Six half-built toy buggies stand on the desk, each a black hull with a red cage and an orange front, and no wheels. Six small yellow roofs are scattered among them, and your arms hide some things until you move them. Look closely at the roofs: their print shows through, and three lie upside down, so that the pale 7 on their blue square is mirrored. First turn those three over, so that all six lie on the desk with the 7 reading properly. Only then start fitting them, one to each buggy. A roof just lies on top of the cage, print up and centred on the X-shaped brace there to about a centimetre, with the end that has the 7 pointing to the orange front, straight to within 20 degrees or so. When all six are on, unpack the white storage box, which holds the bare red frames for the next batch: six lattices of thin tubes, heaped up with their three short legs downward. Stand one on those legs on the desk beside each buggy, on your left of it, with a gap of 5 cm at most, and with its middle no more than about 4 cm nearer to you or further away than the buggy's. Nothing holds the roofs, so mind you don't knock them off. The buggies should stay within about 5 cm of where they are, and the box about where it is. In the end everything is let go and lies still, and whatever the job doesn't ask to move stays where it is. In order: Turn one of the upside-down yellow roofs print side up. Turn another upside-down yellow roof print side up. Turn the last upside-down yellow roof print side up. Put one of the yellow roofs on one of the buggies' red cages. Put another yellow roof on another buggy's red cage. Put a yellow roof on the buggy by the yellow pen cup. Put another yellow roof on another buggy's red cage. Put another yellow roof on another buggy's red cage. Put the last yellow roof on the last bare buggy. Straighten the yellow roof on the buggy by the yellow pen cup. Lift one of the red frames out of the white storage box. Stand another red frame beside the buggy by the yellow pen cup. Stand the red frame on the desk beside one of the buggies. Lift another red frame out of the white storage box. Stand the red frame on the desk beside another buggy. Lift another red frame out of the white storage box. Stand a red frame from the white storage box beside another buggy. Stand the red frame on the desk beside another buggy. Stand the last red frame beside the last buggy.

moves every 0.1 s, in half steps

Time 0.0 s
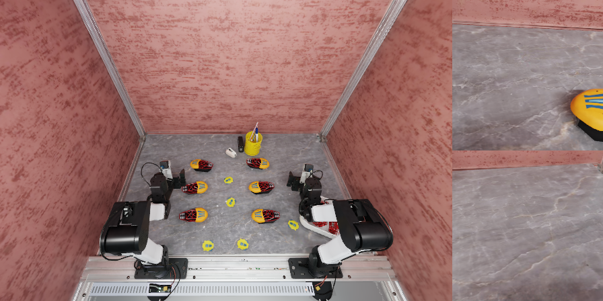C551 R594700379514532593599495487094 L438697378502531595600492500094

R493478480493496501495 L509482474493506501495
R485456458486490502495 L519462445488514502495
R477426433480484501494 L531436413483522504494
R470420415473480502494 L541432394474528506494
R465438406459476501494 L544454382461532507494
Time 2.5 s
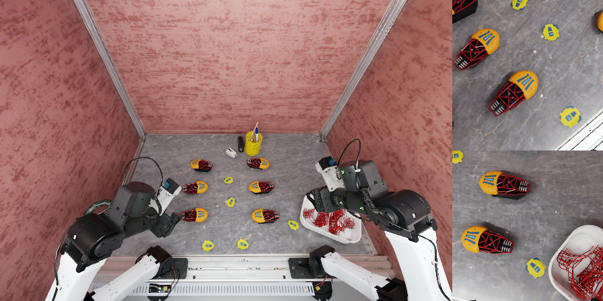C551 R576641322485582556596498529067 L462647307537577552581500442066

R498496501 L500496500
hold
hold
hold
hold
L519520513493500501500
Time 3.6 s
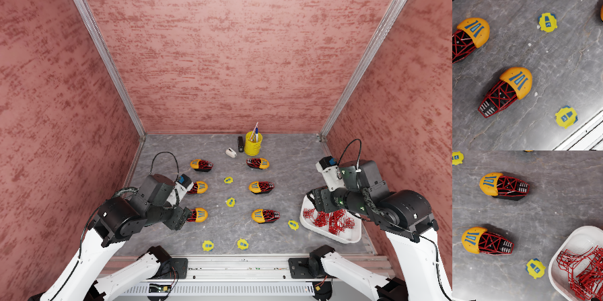C551 R576640322485582556596498528067 L469656312533585542582497442066

L554562551483492504500
L555562553483490504500
L555562550483492504500
L556562547485492504500
L557562546484492506500
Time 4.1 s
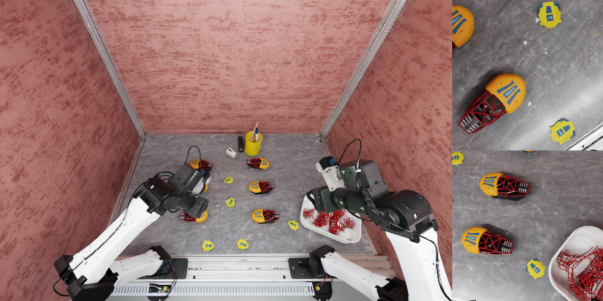C551 R576640322485582556596498528067 L479669322524592530585495447066

L556560542485494504500
L555562543484492506500
L555560543484492506500
L556558542484494506500
L559552542487494506500
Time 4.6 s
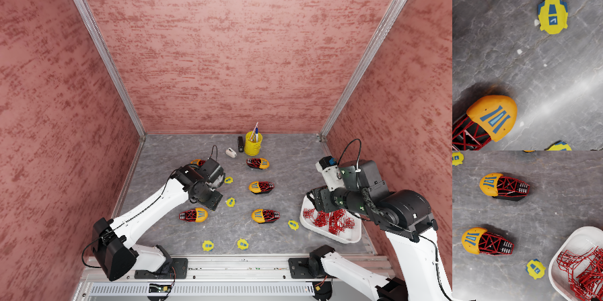C551 R576640322485581556596498528067 L488683331515597518587495451066

L560548543487494506500
L558548540487494506500
L556552539486492509500
L554556536485492510500
L551552533485494510500
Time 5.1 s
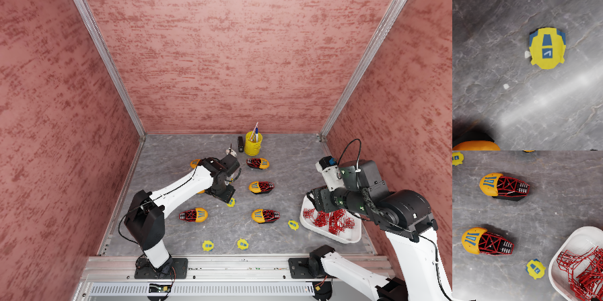C551 R576640322485581556596498528067 L499694341508599509589497455066

L535538520488496508500
L529530512489496509500
L524526506489496509500
L524526506489496509500
L517530499488496510500
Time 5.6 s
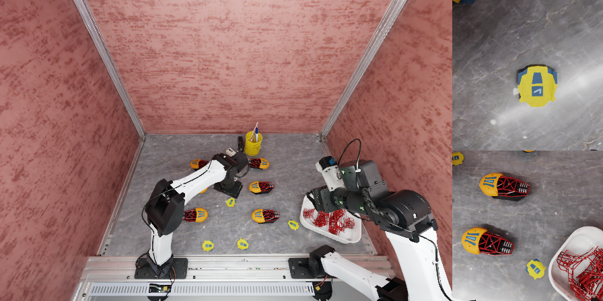C551 R576640322485581556596498528067 L506700348506600506590497457066

L509526492488496510500
L507520489489498509500
L507518489489498509500
L507518489489498509500
L507520489489498509500
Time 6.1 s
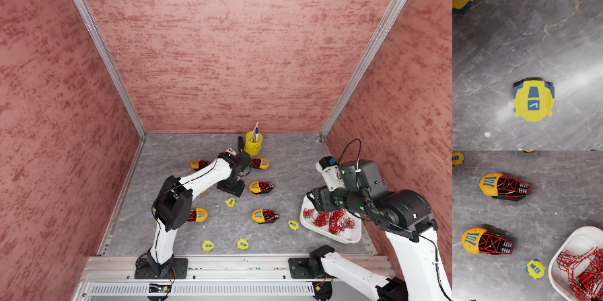C551 R576640322485581556596498528067 L509703350503600503591498458066

L504520486489500509500
L500516484491500508500
L497512481491500508500
L496508480492500506500
L497508481492500506500
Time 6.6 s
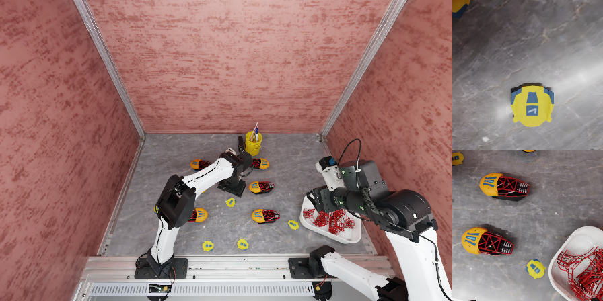C551 R576640322485581556596498528067 L509704350502600502591499459066

L497508481492500506500
L497508481492500506500
L496508483494500505500
L495506488
L498502494
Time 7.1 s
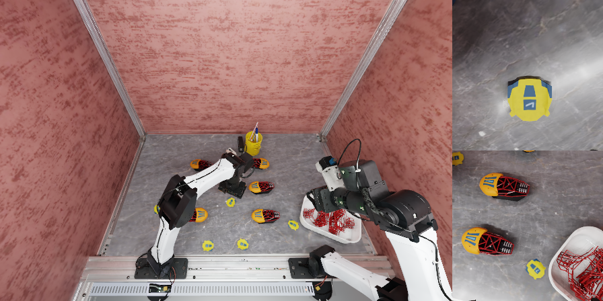C551 R576640322485581556596498528067 L509705348500600500591500459066

L497502497
hold
hold
hold
L499528496
L501548492
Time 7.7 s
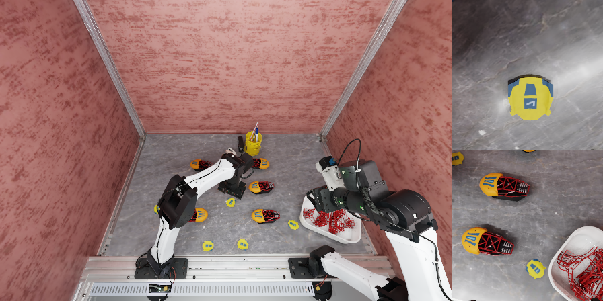C551 R576640322485581556596498528067 L509705348500600499591500459066

L501560489
L507544496
L511536507505500496500
L511532509505500496500
L505534506
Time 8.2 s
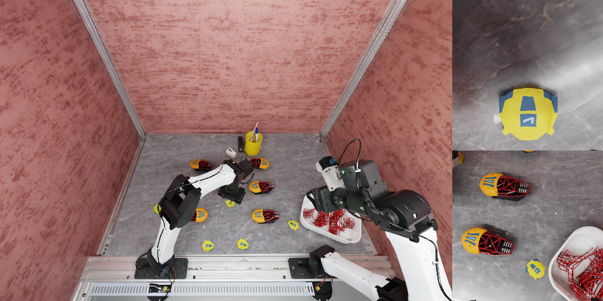C551 R576640322485581556596498528067 L509714346499600498591500458066

L504532505
L504528505
L504526505
L503526503
L501526502
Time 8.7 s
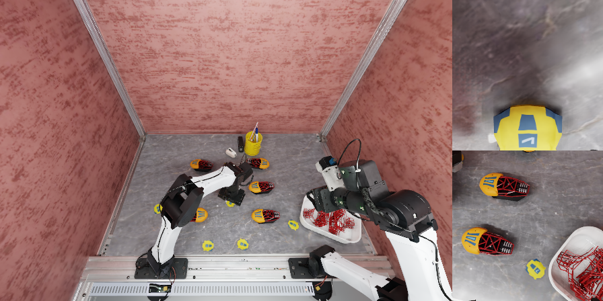C551 R576640322485581556596498528067 L509719346499600498591500459066

L501520502
L503514503
L503510503
L501508502
L501508502
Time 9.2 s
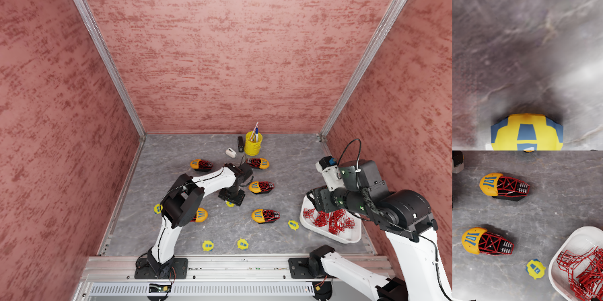C551 R576640322485581556596498528067 L509720346499600498591500459066

L500508500
L500506500
L500504500
hold
hold
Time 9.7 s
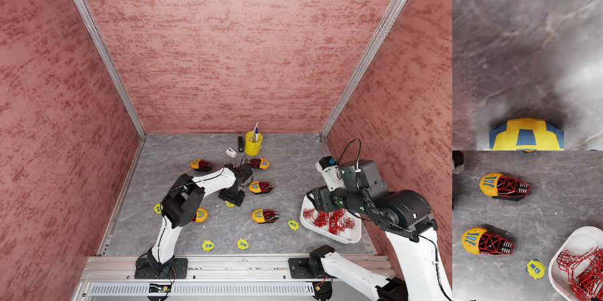C551 R576640322485581556596498528067 L509721346499600499591500459066

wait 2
L499508498
L499514498
L499518498
L501518502
L500516503502498499495
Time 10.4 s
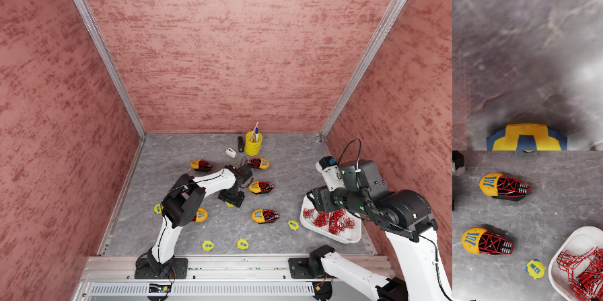C551 R576640322485581556596498528067 L509722346499600499591500459065

L498518501500498500495
L500518500499500498494
L500518500499500498494
L499518498499500498494
L499518498498500501494
